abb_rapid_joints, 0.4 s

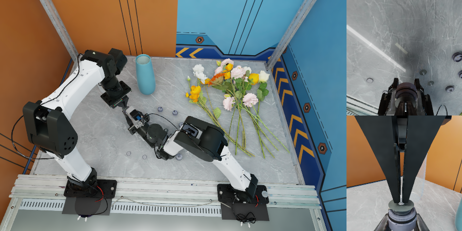R joints 64 134 62 81 17 -9, 295 183 126, 68 72 15, 71 -70 11, 25. L joints -17 98 92 -82 7 -63, 296 191 165, -1 -13 -99, 72 -69 9, 3. Camera -139 -12 837, 51 0 -86, 3 -100 2
T_ROB_R: MoveAbsJ [63.6,133.6,61.9,81.0,17.3,-8.8], vmax, fine, tool0;
T_ROB_R: g_MoveTo 25.4;
T_ROB_L: MoveAbsJ [-17.3,98.3,92.3,-81.9,7.4,-63.1], vmax, fine, tool0;
T_ROB_L: g_MoveTo 3.5;

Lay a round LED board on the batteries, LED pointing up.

T_ROB_R: g_MoveTo 0.0;
T_ROB_L: MoveAbsJ [-17.4,97.9,91.6,-81.0,7.3,-63.2], vmax, fine, tool0;
T_ROB_L: g_MoveTo 0.0;
